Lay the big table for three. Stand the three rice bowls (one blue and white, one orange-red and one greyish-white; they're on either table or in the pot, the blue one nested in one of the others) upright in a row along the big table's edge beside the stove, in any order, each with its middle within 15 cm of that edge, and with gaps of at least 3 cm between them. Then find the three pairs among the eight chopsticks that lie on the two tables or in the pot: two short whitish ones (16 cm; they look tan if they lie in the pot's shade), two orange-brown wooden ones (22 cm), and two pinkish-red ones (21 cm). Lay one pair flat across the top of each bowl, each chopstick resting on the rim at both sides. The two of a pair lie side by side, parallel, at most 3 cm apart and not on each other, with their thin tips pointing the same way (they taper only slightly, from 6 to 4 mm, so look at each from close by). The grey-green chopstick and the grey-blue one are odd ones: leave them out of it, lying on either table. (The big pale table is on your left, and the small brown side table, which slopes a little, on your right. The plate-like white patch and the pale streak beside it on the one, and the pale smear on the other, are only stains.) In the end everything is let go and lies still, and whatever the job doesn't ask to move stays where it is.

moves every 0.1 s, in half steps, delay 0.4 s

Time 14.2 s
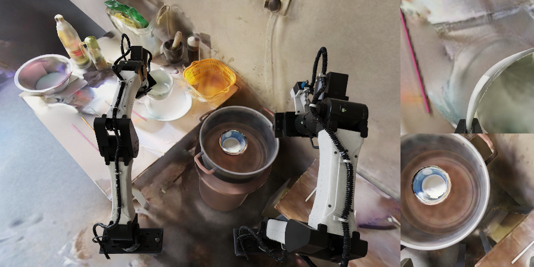C559 R570644341498588547600500504094 L443686413488589544575479563005

L545412509535510491497
L540418521537510491497
L534430524533508490497
L531438514529508490497
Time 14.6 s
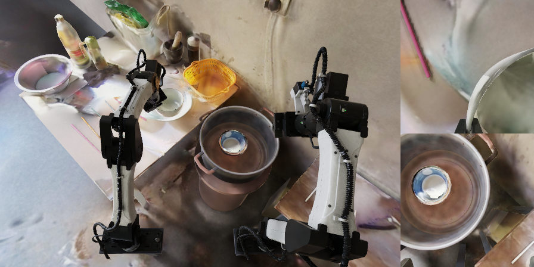C559 R570644341498588547600500504094 L455697400490595531581489558005

L531436514529508490497
L529430518529508490497
L530422520529506490497
L528418524531506490497
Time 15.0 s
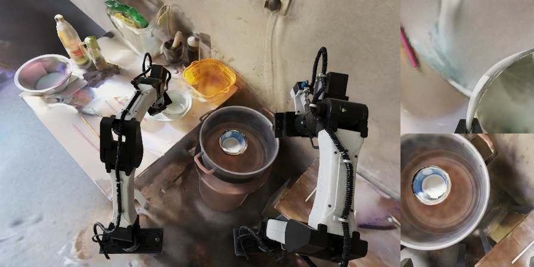C559 R570644341498588547600500504094 L460699398492593535583486555005

L528422520529506490497
L527424516527506490497
L523424518527506490497
L518420521527504490497
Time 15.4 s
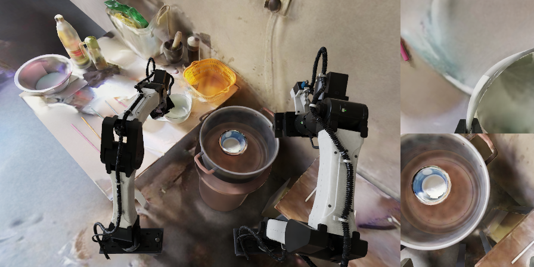C559 R570644341498588547600500504094 L462702396493593536584486553005

L514416523527504490497
L514414525525502490497
L514414525525502490497
L512414523525502490497
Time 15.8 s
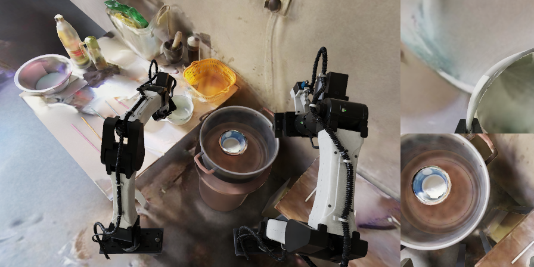C559 R570644341498588547600500504094 L464703396494593537585485551005

L512414523525502490497
L514414523525502490497
L514414523525502490497
L512414523525502490497
L512414523525502490497
L514414523525502490497
L514414523525502490497
L512414523525502490497
L512414523525502490497
L512414523525502490497
L514414523525502490497
L514414523525502490497
L512418521523502490497
L511430519521502490497
L509436517518502493497
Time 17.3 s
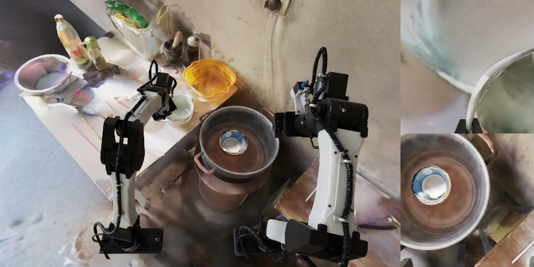C559 R570644341498588547600500504094 L464703396494592538585485551005

L509438517518502493497
L509438517518502493497
L509438515518502493497
L509438517518502493497
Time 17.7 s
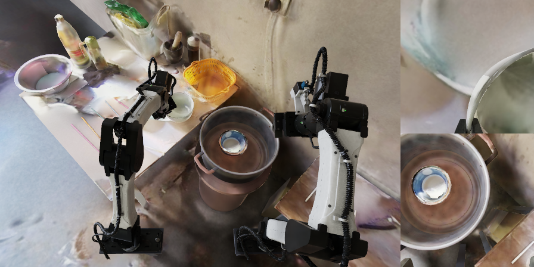C559 R570644341498588547600500504094 L465700396495591541585483550005

L509438515518502493497
L509444517518502493497
L511450519516502493497
L511450519516502493497
L511456519515502491497
L514462521513504491497
L514462521513504491497
L512468521514502493497
L512474523512502493497
L512476523512502493497
L512482521510502493497
L511488519508502493497
L511490519508502493497
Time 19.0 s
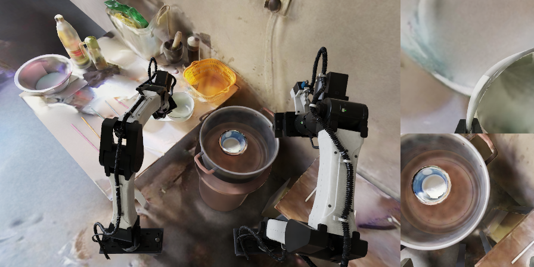C559 R570644341498588547600500504094 L465700397496591541585482550005

L511496519506502494497
L509502519506502494497
L509506517504502494497
L509508517504502496497
L509510515
L509508517504502496497
L509510515
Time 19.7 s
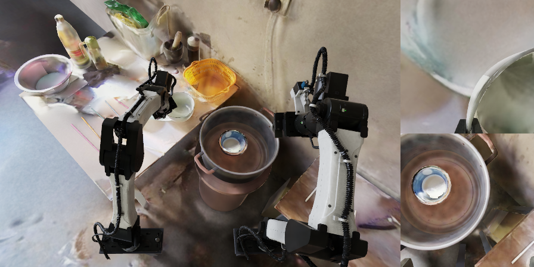C559 R570644341498588547600500504094 L465700397496591541585481550005

L509514513502502496497
L509514511
L507516512500502496497
L507518510
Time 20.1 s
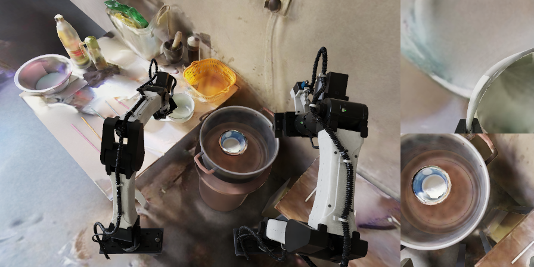C559 R570644341498588547600500504094 L465703397496591540585482550005

L507518510500502496497
L507524508498502496497
L506528506
L500500500500500500497
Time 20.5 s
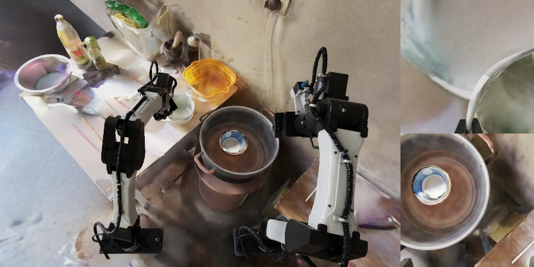C559 R570644341498588547600500504094 L465704397496592539585482550005

hold
hold
hold
L502502500500500498531
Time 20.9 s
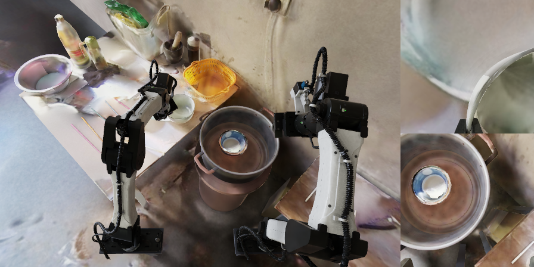C559 R570644341498588547600500504094 L465704398496592540585482550005

L502502500500500498531
L502502498500500500520
hold
hold
L502502496
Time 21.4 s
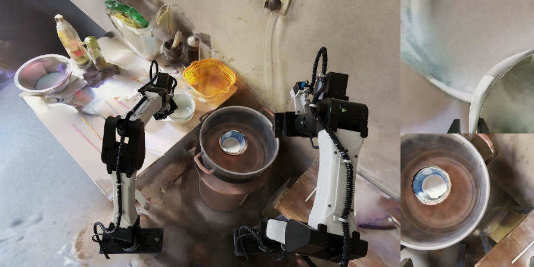C559 R570644341498588547600500504094 L465704398496591540585482550014

R495520508500502502489 L502484498502500498500
R489540519498504506489 L502464500506500498500
R484564529499508508476 L500446502510500497500
R479568538503510510482 L502432502514500497500
R483550537507510510491 L502426502516502497500
R485544541509512509478 L496404496514502497500
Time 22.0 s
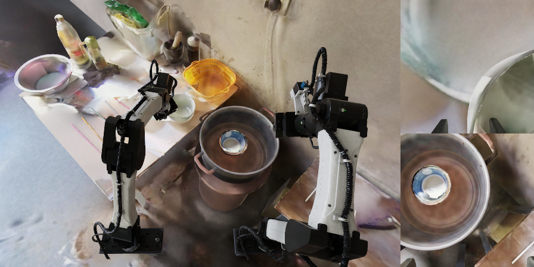C559 R570646341497589546600501504086 L466704398496591541585481550034

R483546545511512509478 L491392491510504497500
R477564548507512512488 L487382483504504498500
R485544537507510508500 L487400483
R485546543507512510481 L469416462500508498500
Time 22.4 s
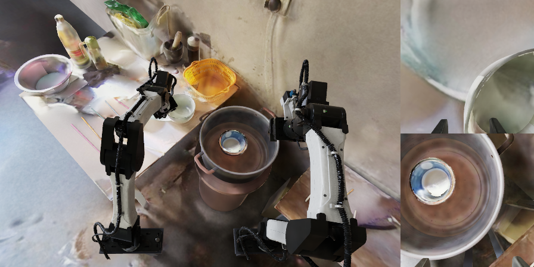C559 R567658344495591541600505502066 L466701399496590543584480550034

R483554547505512510481 L448436440494512498500
R477574548501512512490 L428444425492516499500
R483556537501510510500 L441458438492514501500
R483552539503510510492 L445468436492518501500
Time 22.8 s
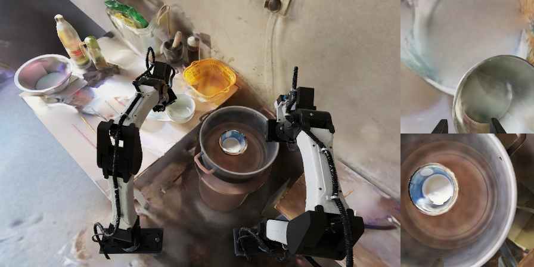C559 R565667348493591542600509497044 L466689400498588547584476548034

R481552543505512510492 L449478431492522499500
R475570546503512510500 L440480418490524499500
R480560535501510508500 L449476435494518498500
R483556537503510510500 L451468437498518498500
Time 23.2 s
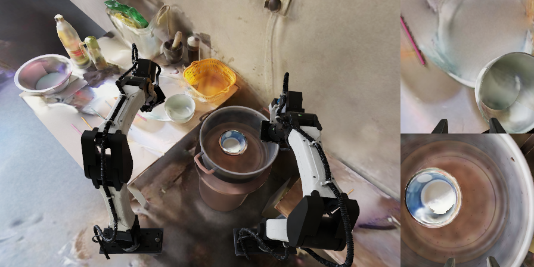C559 R562677353492591541599513493024 L457680393500588547585475546034

R483556541503512510500 L453472433498522498500
R477572546501512510500 L444476422496524498500
R478560534501508508500 L453476435498520498500
R485534521502506506500 L457474435500522498500
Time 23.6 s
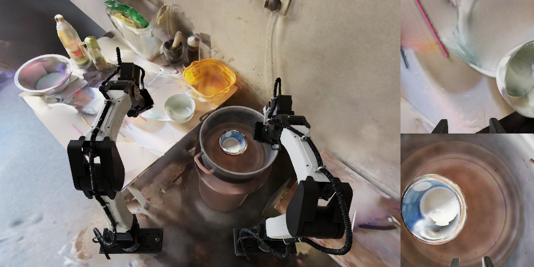C559 R559687358490591540598516489018 L448679385503589545588476542034

R493506515504504506500 L459476431500524498500
R495500510504504504500 L446476420500524498500
R494502506 L461478435500520498500
R494504504 L465478434500522498500
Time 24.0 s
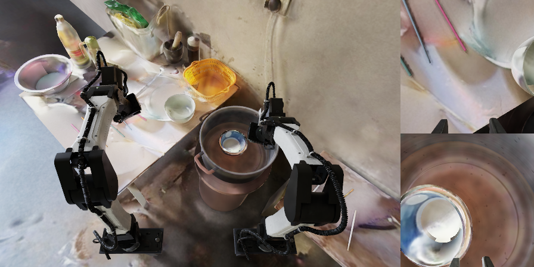C559 R557697362489591539597518484018 L439677377506589545590475537034

R494504502 L465480430502524498500
R494504502 L454480419502524498500
R494504502 L467480432502520498500
R494504502 L473476434504522500500
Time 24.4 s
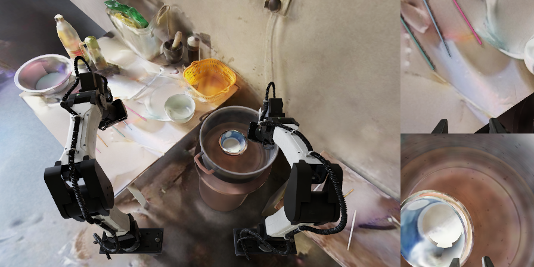C559 R557697364489590541597519484018 L430674370508589545592475532034

R494504502 L473480432504524498500
R494504500 L460480421506524498500
R494504502 L471482434504520498500
R496504500 L479480435506524500500
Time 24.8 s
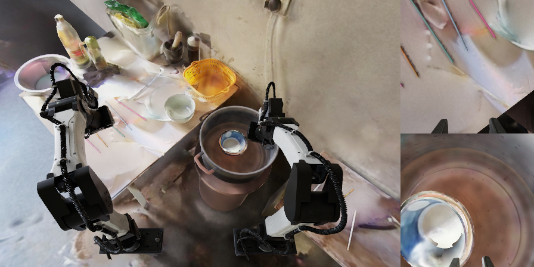C559 R557697364489590541597519483018 L421672362510588546593476527034

R496504500 L479478433508526499500
R496504500 L466474424510524501500
R496504500 L477476437510520499500
R496504500 L484474441512522501500
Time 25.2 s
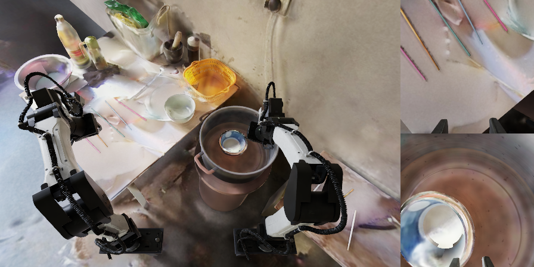C559 R557697364489590542597519483018 L412671354511587548595477522034

R496504500 L482472439514524503500
R496506500 L469468430516524505500
R496506498 L482468445514520503500
R498506498 L486464451516522505500
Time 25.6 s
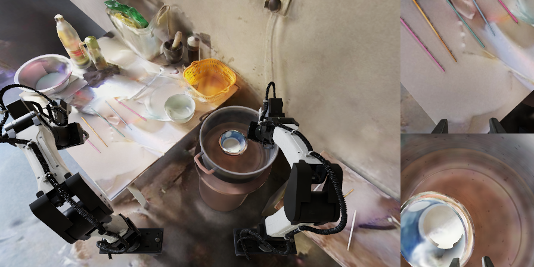C559 R557697364489590542597520483018 L403669346511586550596478517034

R498506496 L480460451519522507500
R498506496 L464458440521522509500
R498506496 L479466455516518505500
R498504498 L481472459516520505500
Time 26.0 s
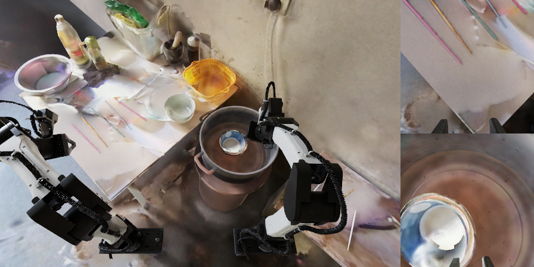C559 R557696364489590542596520483018 L395669337510584553598481511034

R498504498 L479478457516520503500
R498504498 L466476450518518505500
R498504498 L475478460516516503500
R498504498 L488478469516518503500
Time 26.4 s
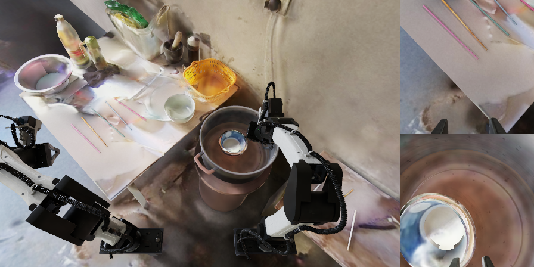C559 R557697364489590542596520483018 L386664329506581559599489505034

R498504498 L496478476516518501500
L494478474516514501500
L496482478514512499500
L501482484514510497500
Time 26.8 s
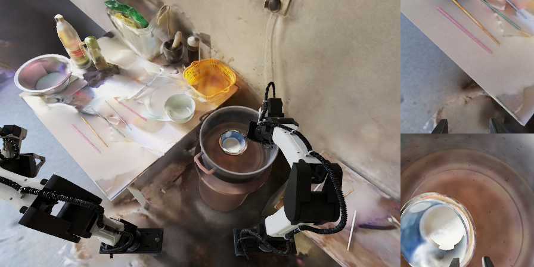C559 R557697364489590542596520483018 L379663322503579562600495502034

L503482488514510495500
L505484488514508493500
L507484489512506493500
L507484489512506493500
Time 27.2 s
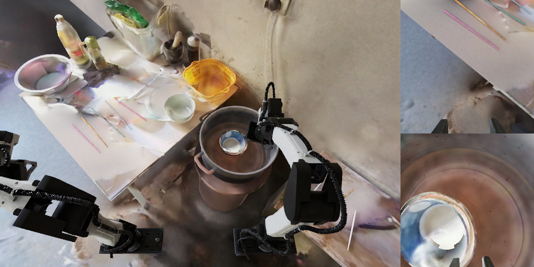C559 R556697364489590542596520483018 L374661317501576565600501496034

L507482489512506493500
L510484493511506491500
L514488497511504489500
L518488501509504489500
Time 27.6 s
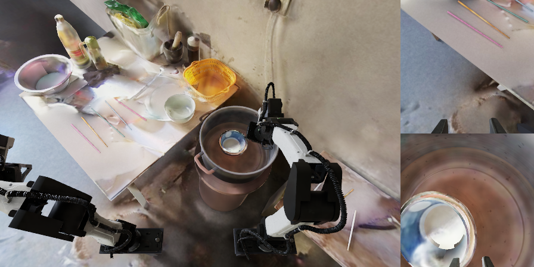C559 R556697364488590542596520483018 L372661315500575566600504495034

L518488501509504489500
L518488501509502489500
L518488501509502487500
L518488501509502487500
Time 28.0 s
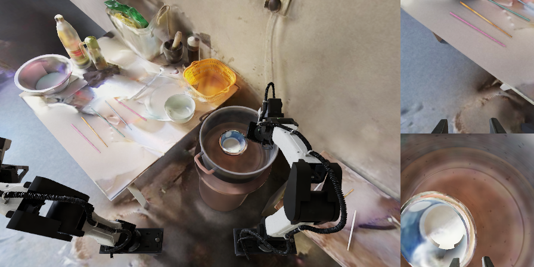C559 R556697364488590542596520483018 L370660314500574567600506493034

L518488501509502487500
L518488501509502487500
L518488501509502487500
L518488499509502487500
L516490499507502489500
L516494499505502492500
L514496501504502494500
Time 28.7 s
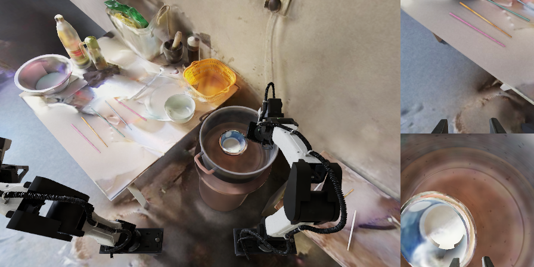C559 R556697364488590542596520483018 L370660314500574567600506493034

L512498501502502494500
L512498499502502494500
L512498499502500494500
L512498499502500494500
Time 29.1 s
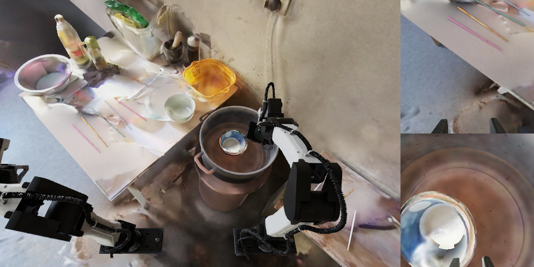C559 R556697364488590542596520483018 L371659314502572569600504493034

L512498499502500494500
L512498499502500494500
L512498499502500494500
L510498499502500494500
L508498499
L506498500
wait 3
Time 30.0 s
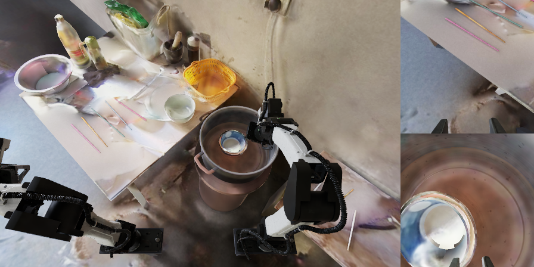C559 R556697364488590542596520483018 L372659314504572570600502492034

R498508500
R494518500
R490526501
R488528503
R494516506
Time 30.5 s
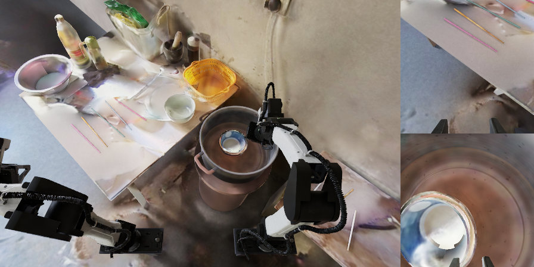C559 R556697364488590542596520483018 L372659314504572570600501492034

R497512508
R499510508
R496514506
R496516504
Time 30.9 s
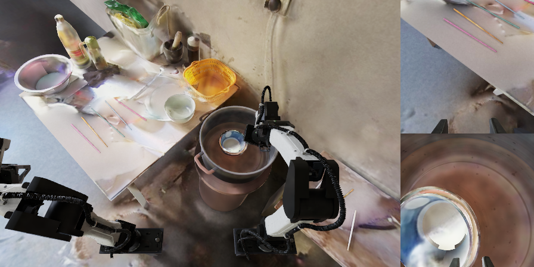C559 R555701363488591540597520484018 L373659314505572570600501492034

R498516504
R498516506
R502512506
R504506506
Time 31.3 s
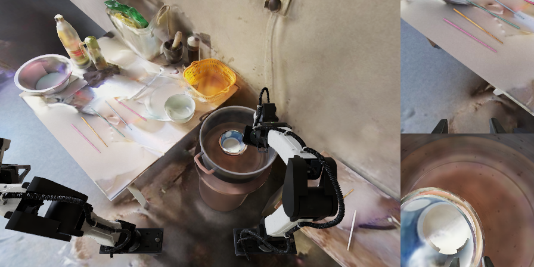C559 R553704364487590541596521484018 L373659314505572570600501492034

R506500506
R506498504
R506500504
R506500504
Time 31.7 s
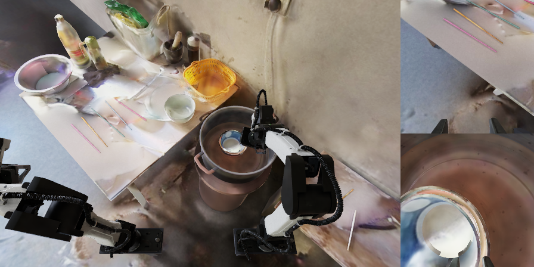C559 R552706364487590541596522484018 L373659314505572570600501492034

R506500502
R508500501
R508500501
R508500501
R508500501
R508500501
R508500501
R506500502
R506500502
R504500502
R504500502
R504500502
R504500502
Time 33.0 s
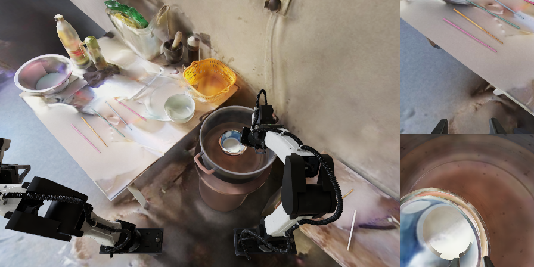C559 R552706364487590541596522484018 L373659314505572570600501492034

R504500502
R504500502
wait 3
R500504500
R498508500
R498514500
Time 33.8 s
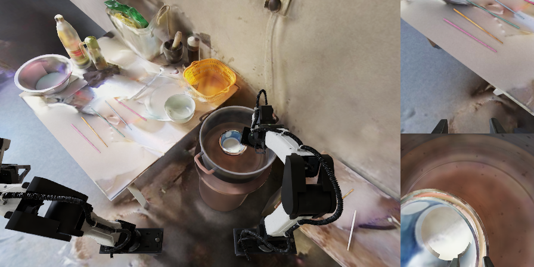C559 R552706364488590541596521483018 L373659314504572570600501492034

R496516498
R494516500
R494514500
R494514502
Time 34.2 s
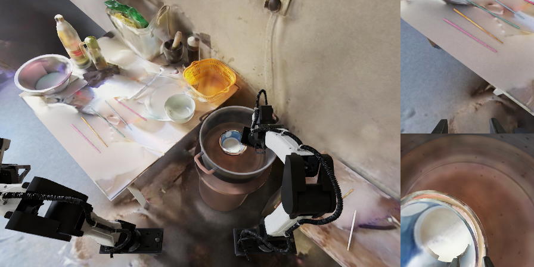C559 R552707365488590542596521483018 L373659314504572570600501492034

R494516500
R494516500
R494514500
R494514500
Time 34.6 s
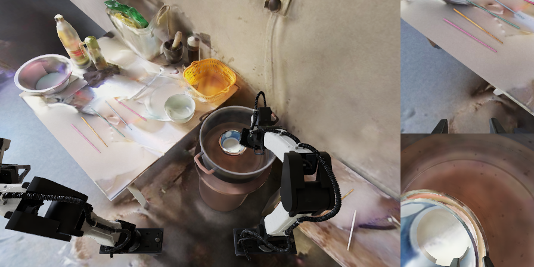C559 R552709364488590541596520483018 L373659314504572570600501492034

R494520498
R496522496
R498518496
R498514496
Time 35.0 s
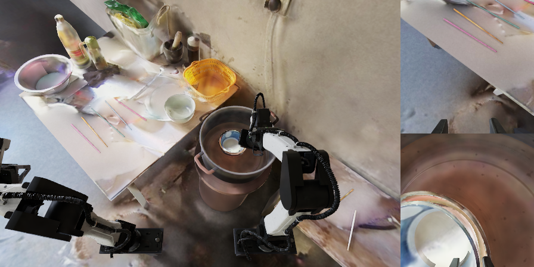C559 R552711365488590542596521483018 L373659314504572570600501492034

R498512494
R500500500500500500500
R500500500
hold
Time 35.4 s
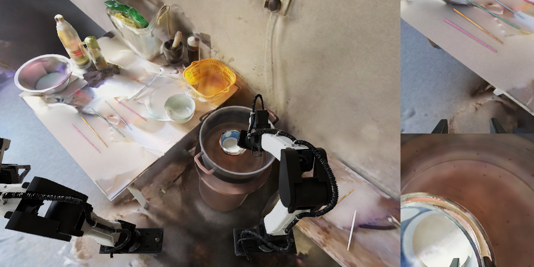C559 R551713366488590543596521483018 L373659314504572570600501492034

hold
R500500500500500500481
R500500498500500500481
R498500498500500502494
R496498500500498502494
